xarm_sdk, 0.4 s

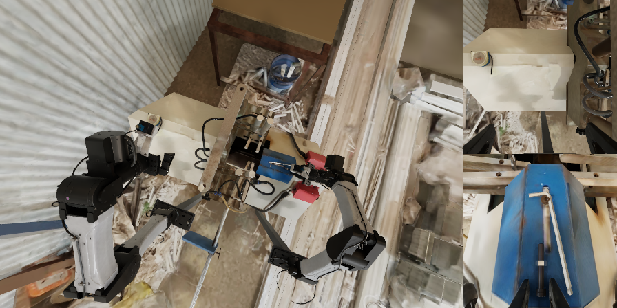R 415 -181 11, -3 66 -75, 100 4 -1, 22. L 276 358 303, 48 1 -88, 3 -100 0, 95. Camera 287 102 834, 12 5 -99, 35 -94 0
right.set_servo_cartesian([415.2, -180.9, 10.7, -179.6, -41.3, 91.9])
right.set_gripper_position(194)
left.set_servo_cartesian([276.0, 358.5, 302.9, 179.7, -28.4, 1.7])
left.set_gripper_position(850)

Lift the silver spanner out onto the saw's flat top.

right.set_servo_cartesian([414.5, -182.5, 40.4, -178.9, -41.0, 91.5])
right.set_gripper_position(191)
